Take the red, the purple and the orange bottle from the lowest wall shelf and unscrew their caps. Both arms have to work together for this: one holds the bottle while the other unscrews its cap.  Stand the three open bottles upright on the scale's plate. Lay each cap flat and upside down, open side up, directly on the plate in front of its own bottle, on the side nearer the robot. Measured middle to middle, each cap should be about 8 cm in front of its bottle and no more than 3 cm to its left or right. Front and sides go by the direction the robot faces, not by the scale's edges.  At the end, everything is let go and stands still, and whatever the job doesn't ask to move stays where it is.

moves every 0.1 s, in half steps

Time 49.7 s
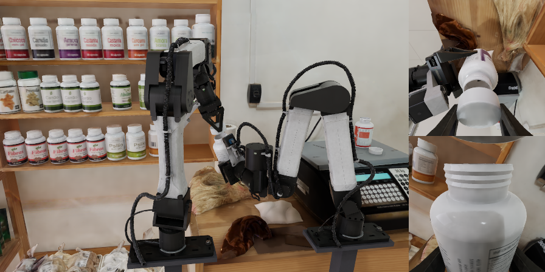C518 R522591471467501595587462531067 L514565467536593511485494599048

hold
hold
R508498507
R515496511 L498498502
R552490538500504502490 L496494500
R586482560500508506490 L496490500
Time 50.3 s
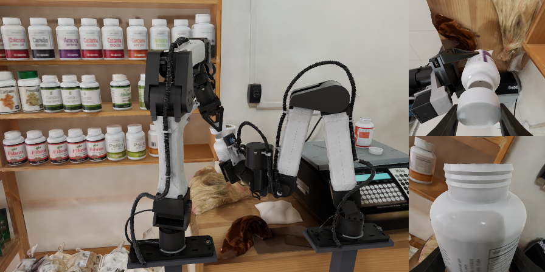C518 R525591475469502595588463529067 L514564468536593511486493599048

R623474578499512512490 L496490498
R635468579499514518490 L498492498
R633474575497510518490 L498498496
R630484569495508518490
R628496565493506514490
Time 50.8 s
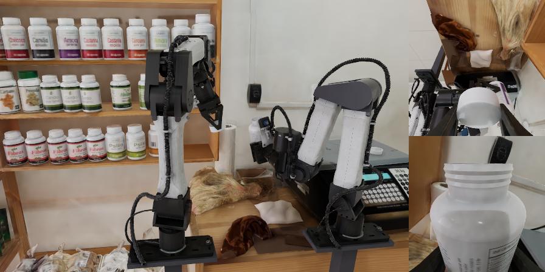C518 R556583494488497599596476511067 L514563468536593512486493599048

R626506561491506513490
R625512556489504513490
R623512554489502515490
R623508552491502517490
R621500554493502520490
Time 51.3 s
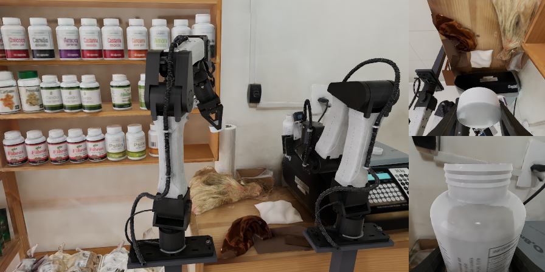C518 R588584508504501600599487496067 L514563467536593511486493599048

R616492558497502520490
R618496560497502520490
R623510556495498516490
R627512555493494514490
R623510550495490508490
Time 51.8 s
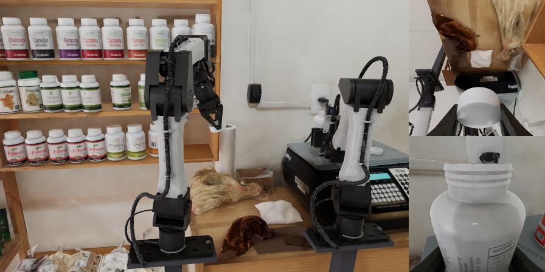C518 R620583520515502599599498486068 L514563467536593511486493599048

R619508546498486504490
R582518534498484502490
R551528523496484502490
R513534511496486502490 L504500500504504500490
R493530508500488500490 L508500503508508499490
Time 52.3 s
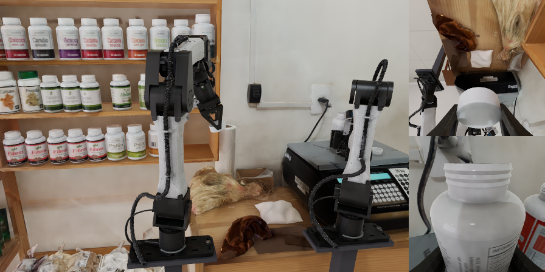C518 R637589526512505599599501488068 L514563467536593511486493599048

R492518501502492498490 L528496508526522498490
R496502500506494496490 L545492515542534495490
R498500498504496496490 L572480529567550488490
L589466544583560483490
L606460559594566478490
